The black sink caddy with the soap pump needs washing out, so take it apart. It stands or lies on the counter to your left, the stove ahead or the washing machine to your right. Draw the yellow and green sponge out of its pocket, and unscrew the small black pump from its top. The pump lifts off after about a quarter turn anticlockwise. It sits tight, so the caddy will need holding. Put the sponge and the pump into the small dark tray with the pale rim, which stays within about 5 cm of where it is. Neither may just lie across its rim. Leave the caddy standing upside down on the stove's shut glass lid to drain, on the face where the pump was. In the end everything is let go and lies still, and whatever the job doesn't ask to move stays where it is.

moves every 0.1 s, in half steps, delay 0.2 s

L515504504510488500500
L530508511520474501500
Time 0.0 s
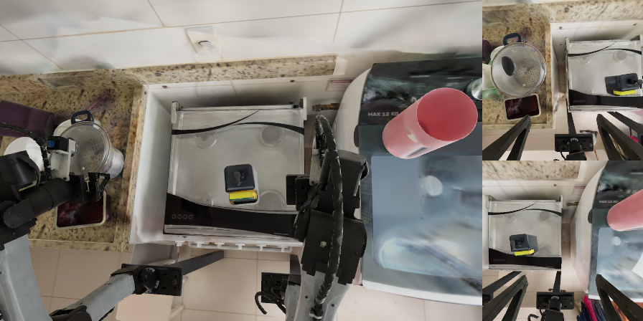C574 R518660274502589546600499497093 L383659280501589546600502494093

L551518503524474499500
L558516501528476497500
L555518499528478497500
L556524502525478495500
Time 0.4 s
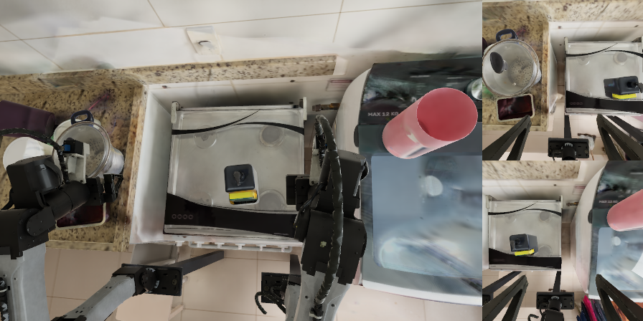C574 R518660274502589546600499497093 L392665279498586550600502499093

L556528504522480495500
L556530507521480494500
L536516509518482494500
L536516506519482492500
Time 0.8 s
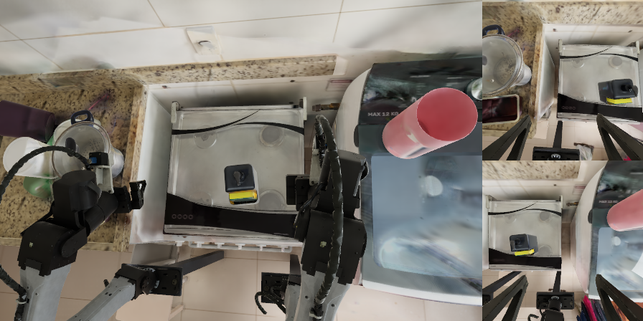C574 R518660274502589546600499497093 L402671277498583555600502502093

L543520504521482494500
L555530499519484492500
L542518503516486493500
L537516505516484493500
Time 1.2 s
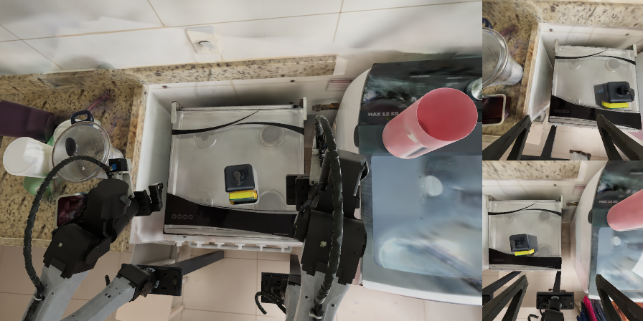C574 R518660274502589546600499497093 L411678276497581559600500505093

L546520504518484494500
L559534497517488496500
L543526502514488496500
L540522502514486496500
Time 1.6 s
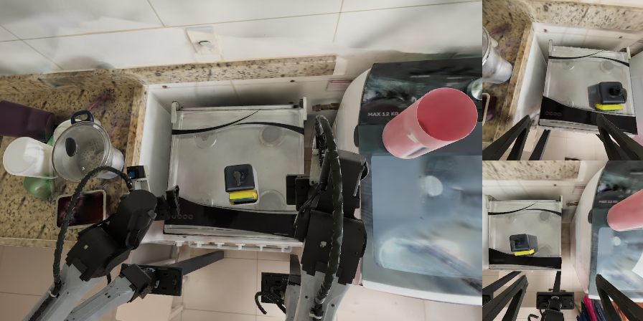C574 R518660274502589546600499497093 L420683274498578563600498506093

L547520500517486496500
L562532491517488496500
L543526494514490496500
L541522495514488496500
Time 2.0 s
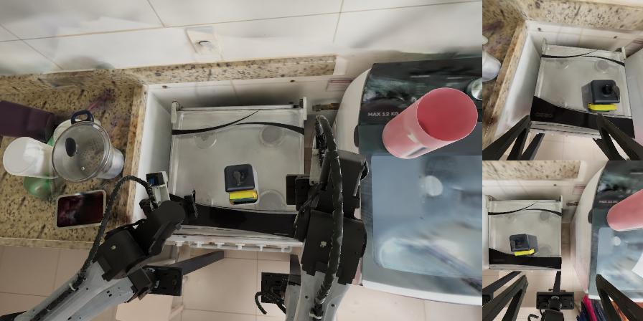C574 R518660274502589546600499497093 L430689272498575566600497506093

L546520494517488496500
L561530488518490497500
L544526490514492499500
L540524492515490497500
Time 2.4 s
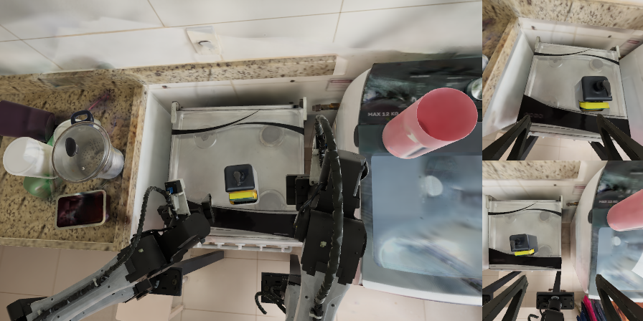C574 R518660274502589546600499497093 L439695269499572569600495507093

L545522493515490497500
L557532487516492500500
L544522490513494500500
L546518494513494497500
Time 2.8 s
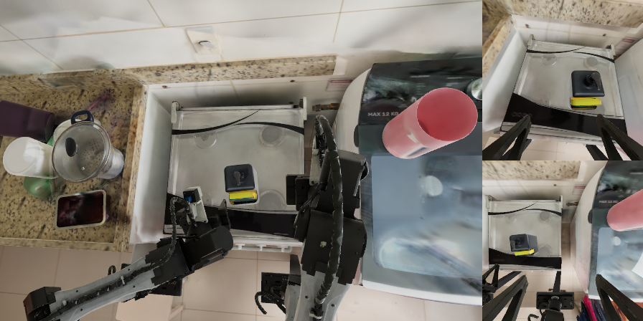C574 R518660274502589546600499497093 L448701266498569572600495507093

L551512498515492494500
L558518496514494496500
L553520492511496499500
L531504500510496498500
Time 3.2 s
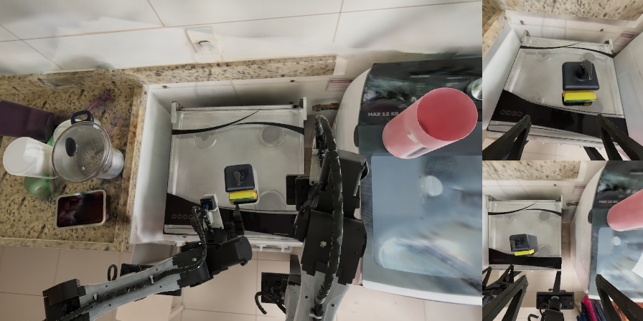C574 R518660274502589546600499497093 L456708263497568574600497507093

L525500505511496499500
L520500504509496502500
L522506502509498505500
L520508501506498505500
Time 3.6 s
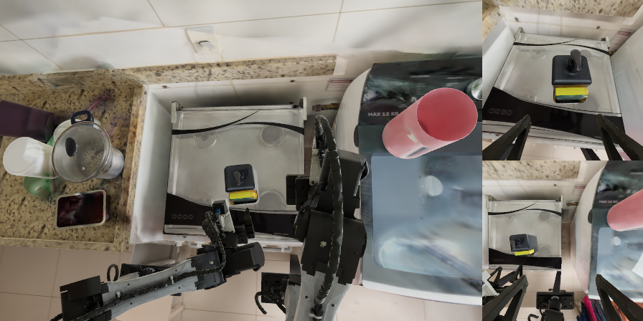C574 R518660274502589546600499497093 L462712261498566575600496507093

L514504501506498505500
L513500503506498505500
L513500503506498505500
L512502502506500505500
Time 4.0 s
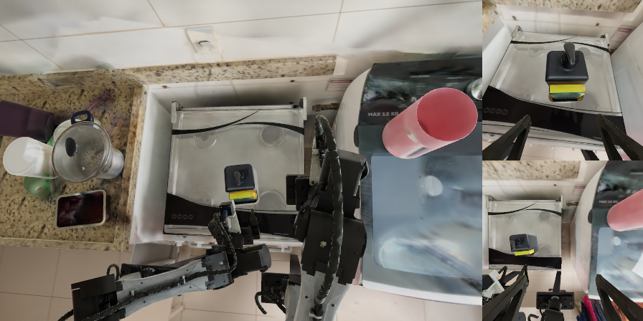C574 R518660274502589546600499497093 L465715261497566575600497506093

L509502502506500505500
L506498502506498505500
L503494505507498504500
L501490506507498504500
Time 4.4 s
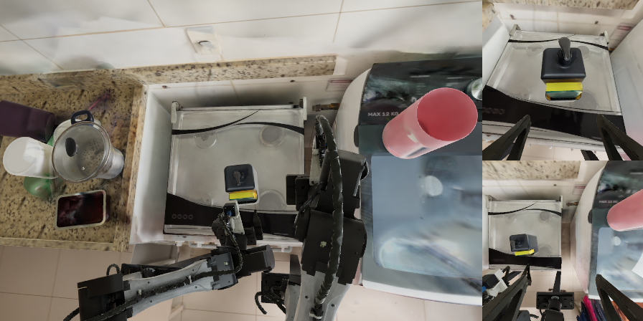C574 R518660274502589546600499497093 L467717260497566575600498506093

L499490504506498505500
L499490504506498505500
L499490504506498505500
L497492503506500505500
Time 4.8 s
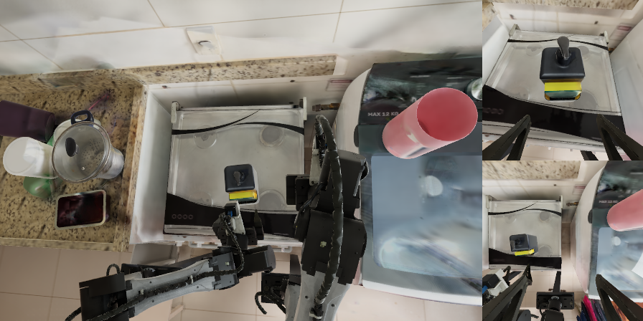C574 R518660274502589546600499497093 L467717260497566575600497506093

L495496503503500505500
L494500501
hold
hold
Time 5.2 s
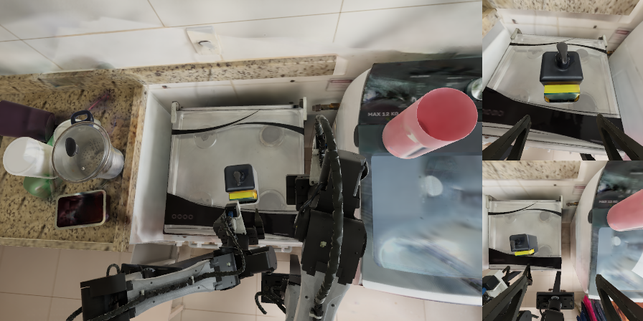C574 R518660274502589546600499497093 L467716261496564577600498507093

hold
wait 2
L511510515500502497500
L523518529499506494500
L520534545498506496500
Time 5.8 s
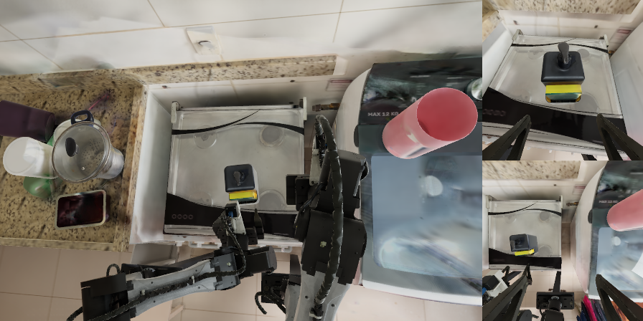C574 R518660274502589546600499497093 L467716261495564577600500507093

L511544556497502497500
L498552556
L493554546494502501500
L495548535494502501500
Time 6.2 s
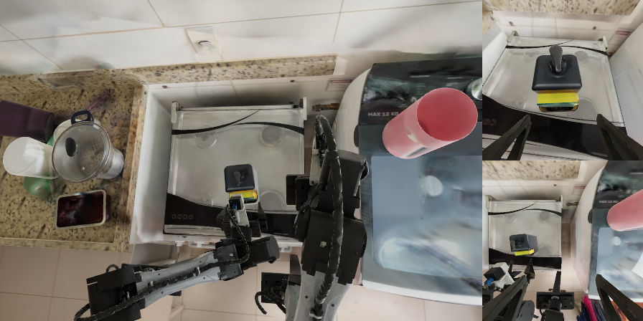C574 R518660274502589546600499497093 L469720267496563578600499506093

L498538527
L496534520494502498500
L492532516493502499500
L491526511493502499500
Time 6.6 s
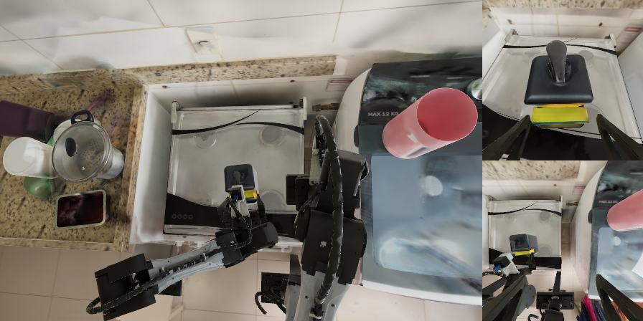C574 R518660274502589546600499497093 L468725273494563578600501507093

L493522505494502501500
L496518499496502499500
L496516499
L496516499494502498468
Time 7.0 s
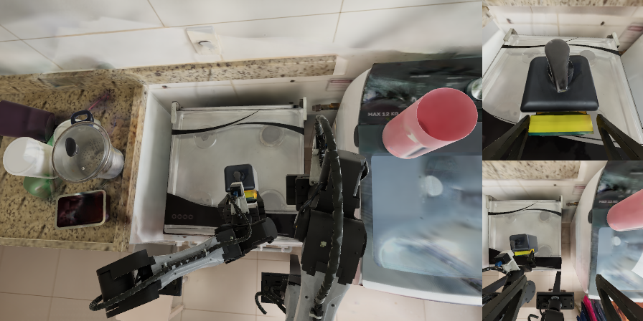C574 R518660274502589546600499497093 L467727275493563577600502507093

L494516498494502498468
L496514499496502499483
L497510497494502501493
L497508497494500501493
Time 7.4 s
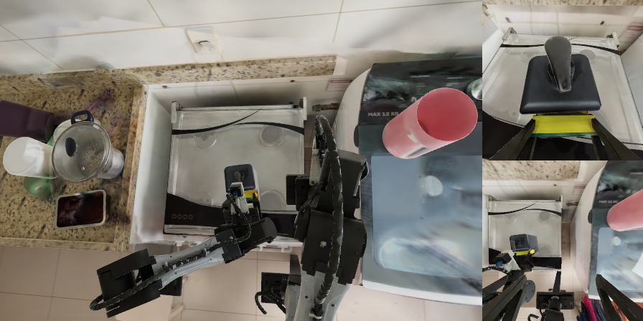C574 R518660274502589546600499497093 L467728275494563577600501507069

L497508497494500501493
L488492490494500508490
L479476485491500514490
L478446482493500512504
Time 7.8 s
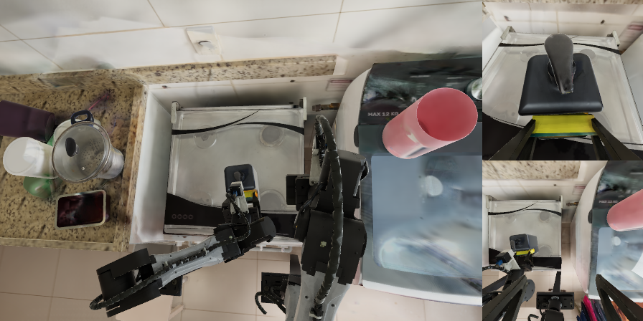C574 R518660274502589546600499497093 L467728276494564577600501507069

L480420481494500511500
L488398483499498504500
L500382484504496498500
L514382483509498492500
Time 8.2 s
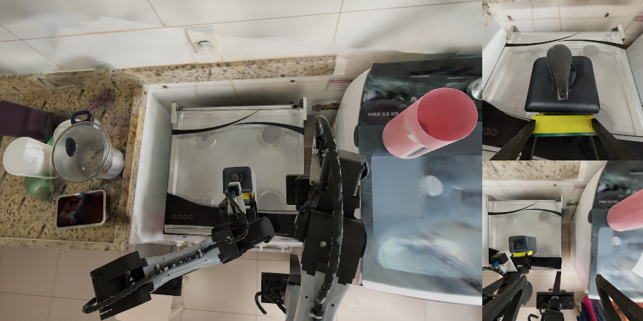C574 R518660274502589546600499497093 L464724273491568573600507506068

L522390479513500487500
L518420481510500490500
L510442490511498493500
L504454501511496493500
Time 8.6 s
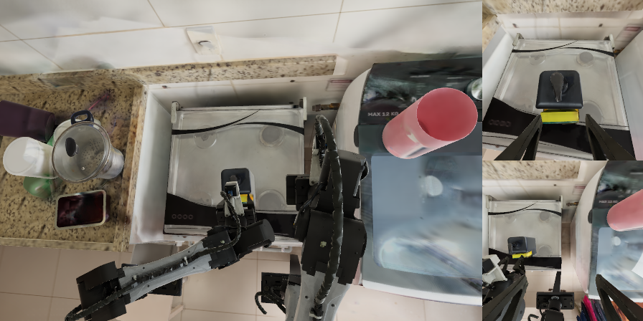C574 R518660274502589546600499497093 L466712271493568573600504506062

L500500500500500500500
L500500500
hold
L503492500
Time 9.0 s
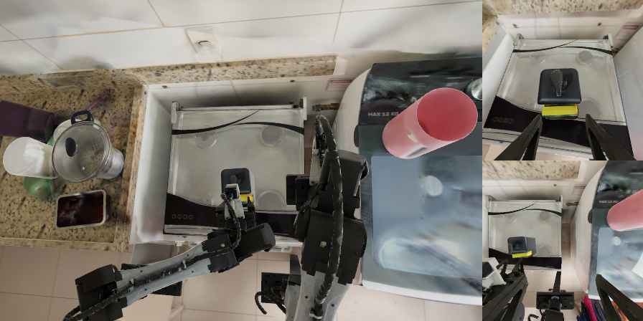C574 R518660274502589546600499497093 L466711269493569572600506505062

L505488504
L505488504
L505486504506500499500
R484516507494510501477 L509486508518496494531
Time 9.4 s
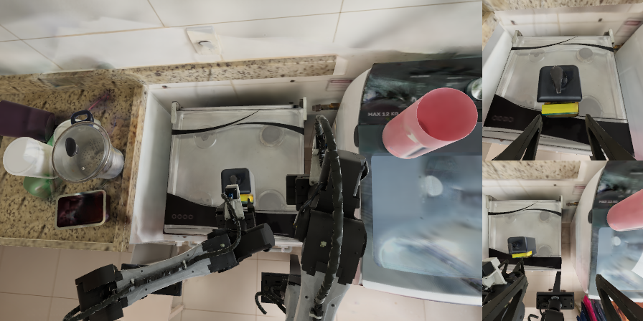C574 R518660274502589546600499497093 L466713269493570571600506504062

R467534515489518501477 L513488513529494490531
R446550518483516504487 L510496510533492488517
R439560520481514505500 L505502504533492491500
R439560520481512505500 L506504499530494491500
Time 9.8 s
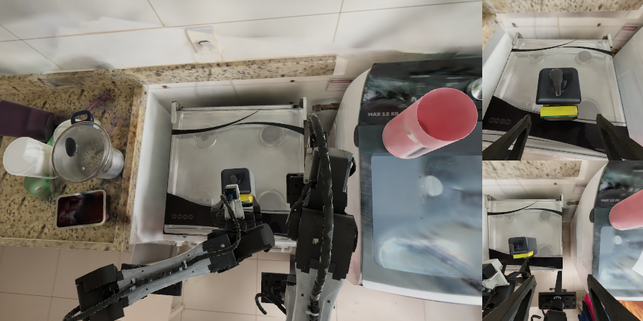C574 R514661275502590544600499496071 L466713270493567574600504506093

R460542514487512503500 L506496502525494492500
R459540513486510501500 L505496504525494492500
R451544512484508500500 L503498503526494493500
R435556513480504502500 L500506497528494494500
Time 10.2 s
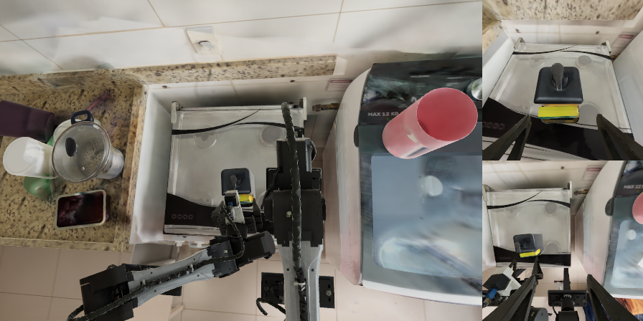C574 R504669278501594535600501493070 L466716269494559580600501507093

R456546510483504502500 L500502497522496495500
R457546508483506502500 L500500497522496495500
R450546508483506502500 L500500497522496495500
R431556508479502501500 L499508494524496496500
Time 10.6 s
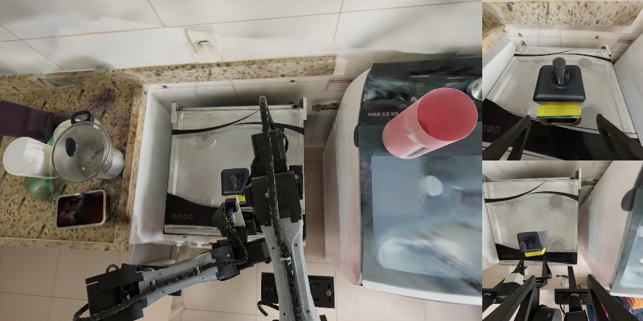C574 R496676280500596528600502495070 L465719268493554584600501507093

R451546506484504500500 L499506494520496498500
R454544506483504499500 L498504496518498500500
R449544505482504500500 L497500495516498500500
R432554507479502501500 L494506492513498503500
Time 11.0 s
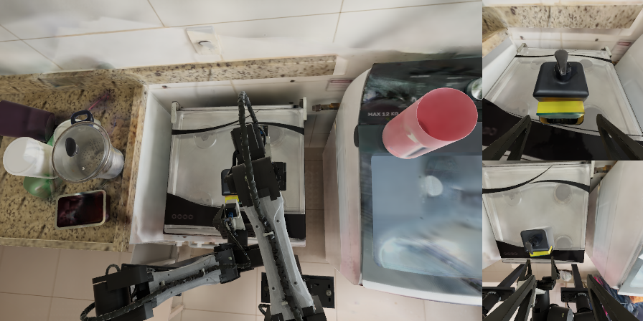C574 R487683281499598520600502495070 L464722267493549587600501508093

R447542505482502500500 L496504492513498503500
R447536505483504502500 L498498496512498502500
R445530507485504503500 L498492499511498499500
R441536506483502502500 L500488500510498498500
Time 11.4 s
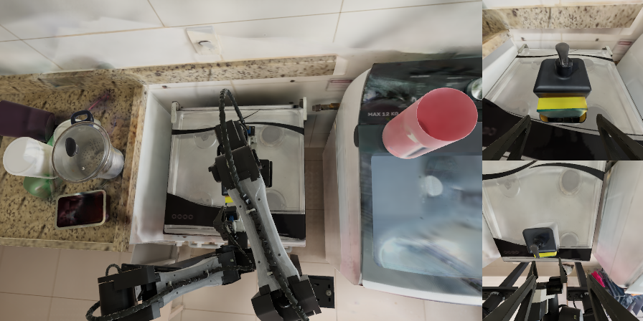C574 R478691283500599510600501496070 L464724266492547588600503507093

R449538499482500500500 L500488500510498498500
R458532497484500500500 L500488500508498499500
R467522499489500501500 L500490500508498499500
R472518500490500500500 L500494500
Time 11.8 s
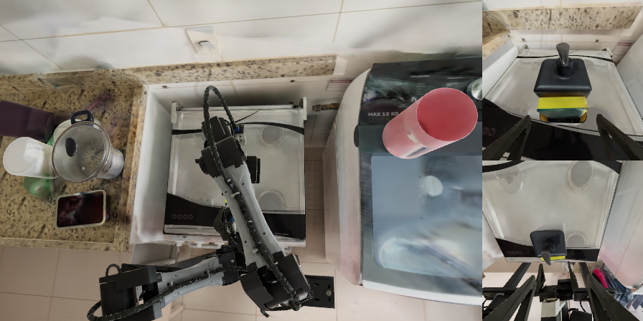C574 R469697285499600503600501497070 L464724266492545589600502508093

R476516498490500500500
R478516498490500500500
R481516495490500500500
R481514495490498500500
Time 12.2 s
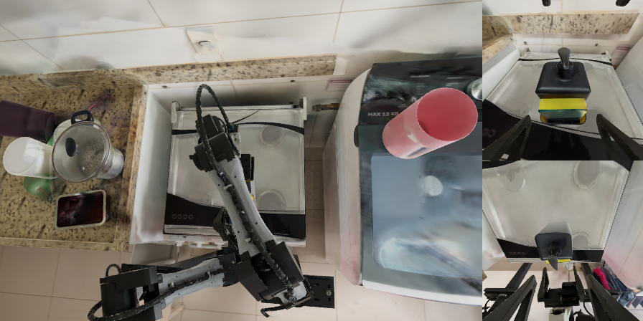C574 R466699286499600502600501497070 L464723266492542590600502509093

R479514493491498498500
R484512492491498498500
R488510490491500498500
R493506489491500498500
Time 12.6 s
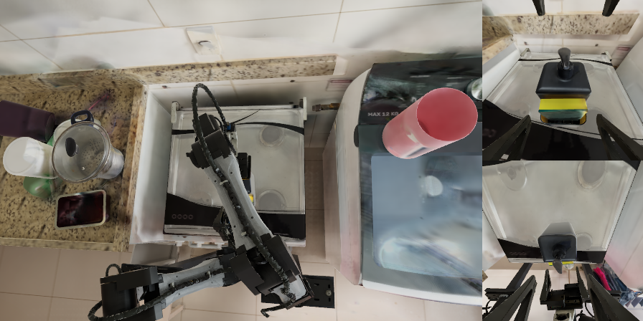C574 R464701287499600500600501498070 L464723266491542590600502509093

R496506489493502499500
R496506489491500498500
R497506487491500498500
R499506489493500496500
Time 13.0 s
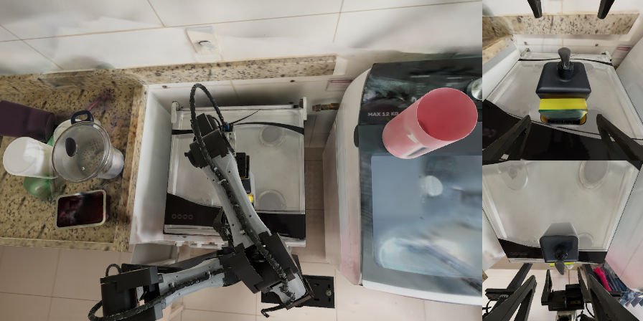C574 R463701288499600500600501498070 L464723266491542590600502509093

R499504489494500498500
R502500491
R501498496
hold
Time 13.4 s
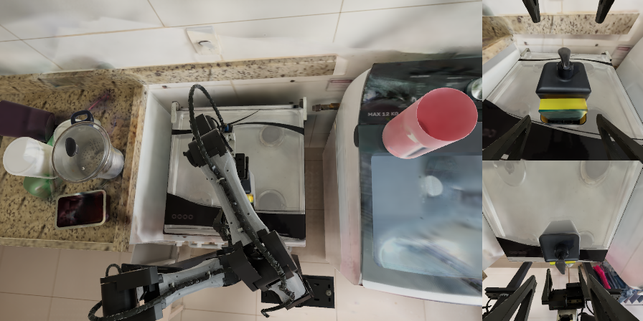C574 R463702286500600497600500498070 L464723266491542590600502509093

hold
hold
hold
hold
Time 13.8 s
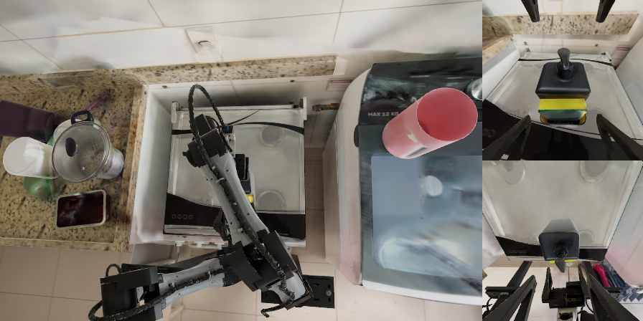C574 R463701286500600496600500498070 L464723266492542590600501509093

R492526509504498501500 L503502503498502499500
R483550520509498505500 L505504504497504497500
R485578511506496502500 L503506505496506499500
R489588504502496501500 L501510506496506499500
R492566504 L497510503494504501500
R495554503502498501500 L493510505494504501500
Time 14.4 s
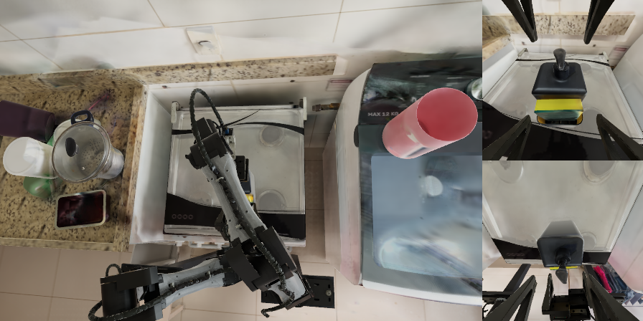C574 R462708286500600496600500499070 L465723266494542591600500507093

R496546502502498501500 L492510506
R498538499 L489510507
R499534494498498499500 L490510510496502499500
R501528493 L488512511
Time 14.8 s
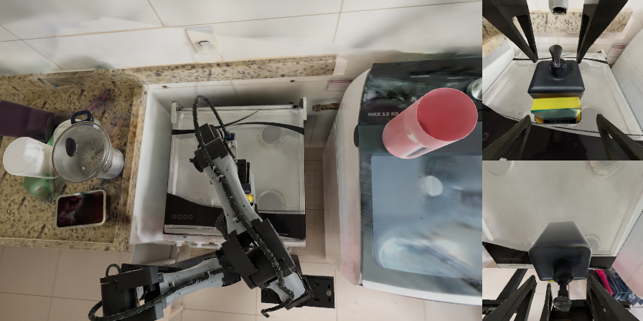C574 R462716285500600495600500499070 L466724266496543590600501505093

R502520494 L487514513494502501500
R502516494 L489512514
R501510498 L490512515
R500508500 L489512517
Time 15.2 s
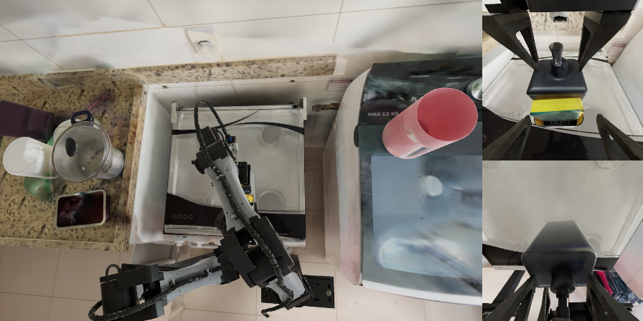C574 R462720284501600494600499500070 L465725267496544590600501504093

R501508498 L489512517
R501508498 L489514517
R501506498 L490516518
L490518518
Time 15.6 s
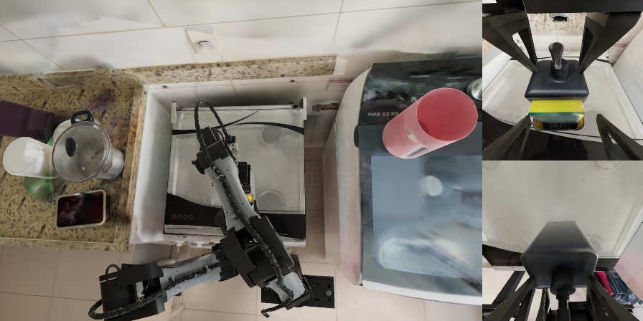C574 R462720284501600494600499500070 L465726269496544590600501504093

L487518515
L486518514
L487516510
L488514508
